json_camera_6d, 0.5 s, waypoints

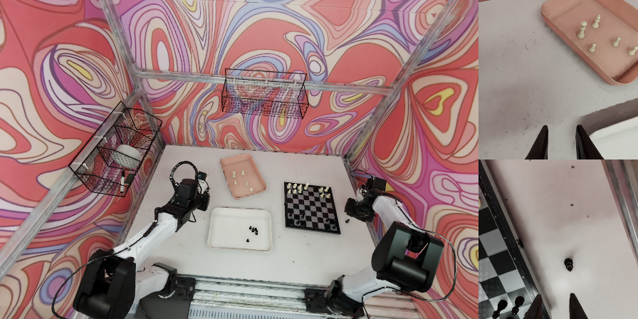R 497 241 861, 9 44 89, 88 38 -27, 22. L -152 153 852, 23 -10 97, 95 25 -19, 22. Camera 882, 3 -65 -76
{"right": {"position": [0.497, 0.241, 0.861], "rotation": [0.458, -0.815, 0.353, 0.884, 0.378, -0.274], "gripper": 0.022}, "left": {"position": [-0.152, 0.153, 0.852], "rotation": [0.226, -0.961, -0.157, 0.948, 0.254, -0.193], "gripper": 0.022}}

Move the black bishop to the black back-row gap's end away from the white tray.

{"right": {"position": [0.507, 0.260, 0.868], "rotation": [0.470, -0.826, 0.311, 0.873, 0.382, -0.303], "gripper": 0.022}, "left": {"position": [-0.152, 0.153, 0.852], "rotation": [0.226, -0.961, -0.158, 0.948, 0.255, -0.193], "gripper": 0.023}}
